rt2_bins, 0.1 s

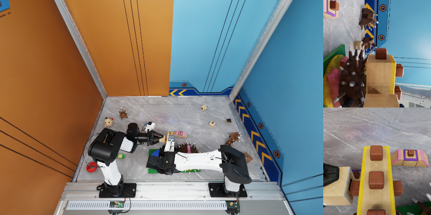R 212 18 137, 85 -8 -52, -15 -99 -8, 31. L 263 60 132, 2 -100 -7, 4 -7 100, 31. Camera -124 56 884, 65 0 -76, 0 -100 -1

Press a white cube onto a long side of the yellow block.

0 129 128 130 128 126 128 255 128 128 128 136 129 122 255
